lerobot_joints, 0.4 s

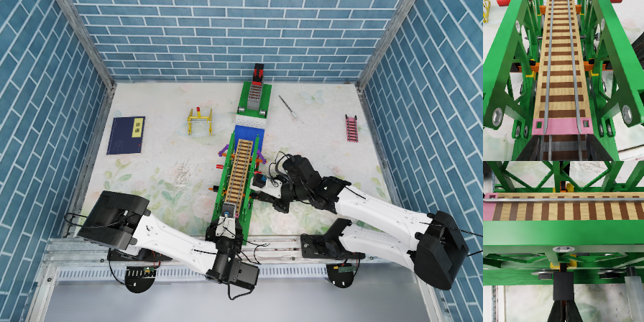R joints 45 55 26 -21 -23 -25, 138 -73 108, 14 70 -70, 98 -20 -1, 5. L joints -107 97 55 -57 -57 -99, 63 28 111, 83 -17 -53, -21 -98 -1, 42. Camera -171 13 890, 49 -3 -87, -1 -100 2
{"right_j1.pos": 44.6, "right_j2.pos": 54.6, "right_j3.pos": 26.3, "right_j4.pos": -21.1, "right_j5.pos": -23.3, "right_j6.pos": -25.3, "right_grip.pos": 6, "left_j1.pos": -106.7, "left_j2.pos": 97.0, "left_j3.pos": 54.9, "left_j4.pos": -56.7, "left_j5.pos": -57.2, "left_j6.pos": -99.3, "left_grip.pos": 45}

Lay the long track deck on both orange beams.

{"right_j1.pos": 44.1, "right_j2.pos": 54.7, "right_j3.pos": 26.5, "right_j4.pos": -21.3, "right_j5.pos": -23.4, "right_j6.pos": -25.7, "right_grip.pos": 30, "left_j1.pos": -110.9, "left_j2.pos": 97.5, "left_j3.pos": 60.7, "left_j4.pos": -70.4, "left_j5.pos": -55.6, "left_j6.pos": -107.5, "left_grip.pos": 44}
